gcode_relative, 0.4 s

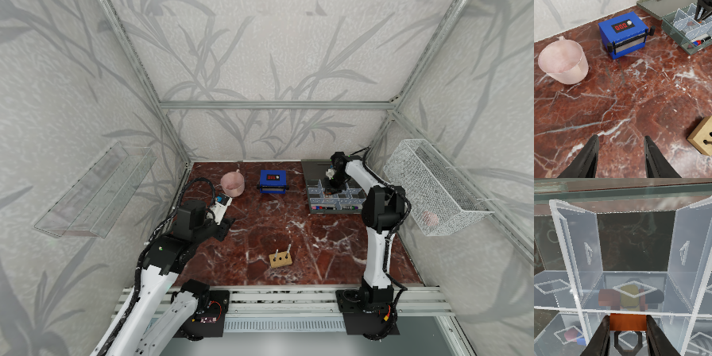R 460 -265 55, 6 8 -100, -3 -100 -8, 29. L 238 201 224, 66 -39 -64, -51 -86 -1, 39. Camera -45 55 798, 63 1 -77, 0 -100 -1

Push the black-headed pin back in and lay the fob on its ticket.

T1 G91 G1 X-0.4 Y0.5 Z-1.0 A-0.1 B0.2 C0.2 S0.0
T2 G91 G1 X0.0 Y0.0 Z0.0 A0.0 B0.0 C0.0 S40.3
